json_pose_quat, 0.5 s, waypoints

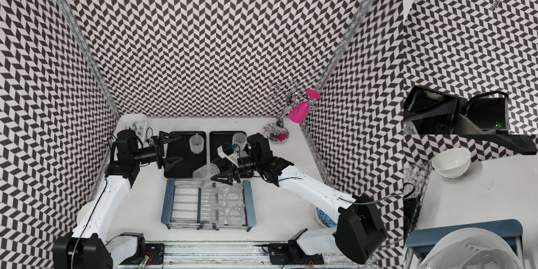R 234 11 246, -6 96 -28, 98 0 -19, 66. L 299 142 299, 36 -92 -15, 41 1 91, 91. Camera -112 52 887, 63 0 -78, 0 -100 0
{"right": {"position": [0.234, 0.011, 0.246], "rotation": [0.476, -0.603, -0.525, -0.366], "gripper": 0.066}, "left": {"position": [0.299, 0.142, 0.299], "rotation": [0.653, 0.703, 0.282, -0.009], "gripper": 0.091}}

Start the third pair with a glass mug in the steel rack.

{"right": {"position": [0.214, 0.030, 0.212], "rotation": [0.364, -0.569, -0.694, -0.248], "gripper": 0.025}, "left": {"position": [0.310, 0.154, 0.301], "rotation": [0.677, 0.685, 0.256, 0.083]}}
